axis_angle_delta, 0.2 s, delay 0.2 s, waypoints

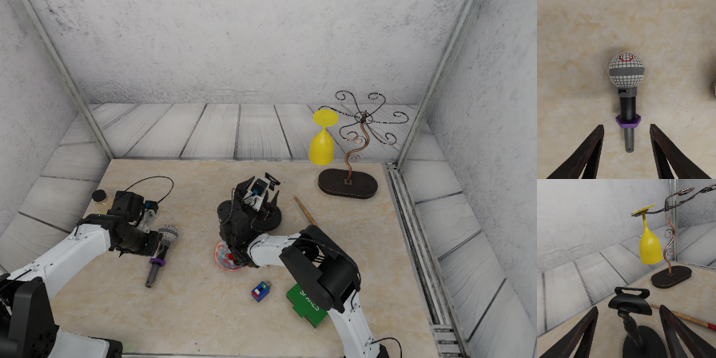R 441 -54 208, 89 -45 0, -43 -86 -28, 79. L 308 275 95, 34 -5 -94, -16 -99 0, 57. Camera -131 -80 895, 66 2 -75, 2 -100 -1

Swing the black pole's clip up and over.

right position: 1.4 -1.0 -0.4; rotation: -0.14 0.99 -0.03 0.5; gripper: 7.9
left position: 0.0 0.0 0.0; rotation: -0.33 0.13 -0.94 0.3; gripper: 5.6
